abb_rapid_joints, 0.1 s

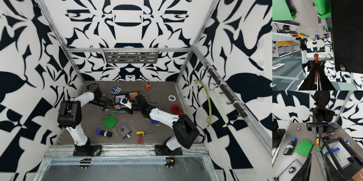R joints 41 86 50 11 -31 -22, 270 49 203, 25 89 -37, 97 -22 13, 30. L joints -5 107 71 -64 67 -71, 292 121 150, -14 -91 -38, 97 -21 14, 7. Camera -129 -46 891, 63 -2 -77, -1 -100 1
T_ROB_R: MoveAbsJ [41.3,85.7,50.2,10.6,-30.6,-21.6], vmax, fine, tool0;
T_ROB_R: g_MoveTo 29.7;
T_ROB_L: MoveAbsJ [-4.8,106.9,71.2,-63.9,67.0,-71.2], vmax, fine, tool0;
T_ROB_L: g_MoveTo 7.2;

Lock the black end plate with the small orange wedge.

T_ROB_R: MoveAbsJ [41.7,86.9,51.0,11.1,-30.2,-21.1], vmax, fine, tool0;
T_ROB_R: g_MoveTo 30.0;
T_ROB_L: MoveAbsJ [-4.8,106.9,71.2,-63.9,67.0,-71.0], vmax, fine, tool0;
T_ROB_L: g_MoveTo 0.0;
